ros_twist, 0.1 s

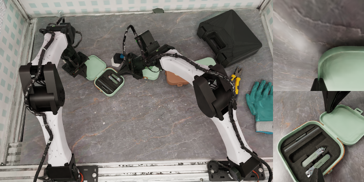R 395 117 46, -10 80 -59, 99 13 0, 0. L 406 277 22, -19 -20 -96, 73 -68 -1, 2. Camera -20 47 880, 37 1 -93, -3 -100 -2

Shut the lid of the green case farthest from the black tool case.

right_twist: {linear: {x: 0.000, y: 0.000, z: 0.000}, angular: {x: 0.00, y: 0.00, z: 0.00}}
right_gripper: {position: 0.000}
left_twist: {linear: {x: -0.004, y: -0.004, z: -0.002}, angular: {x: 0.00, y: 0.00, z: 0.00}}
left_gripper: {position: 0.000}
